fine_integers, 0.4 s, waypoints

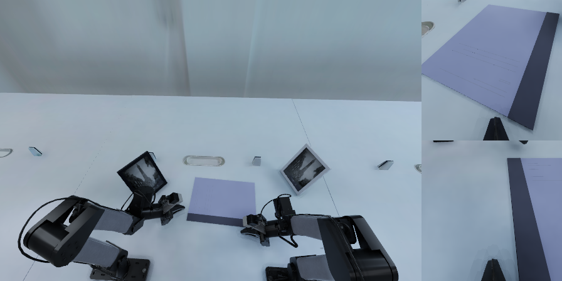R 146 -140 25, 0 86 -52, 100 -2 -2, 0. L 226 122 38, 36 -80 -49, -92 -38 -6, 0. Camera -105 -30 828, 68 5 -73, 5 -100 -1
14596,-14045,2501,-16152,-15689,-8890,0,22601,12165,3836,19203,-13311,11710,0

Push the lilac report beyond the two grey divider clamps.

13245,-14957,1401,-16380,-15757,-9221,0,20884,13221,1337,19186,-13339,10618,0
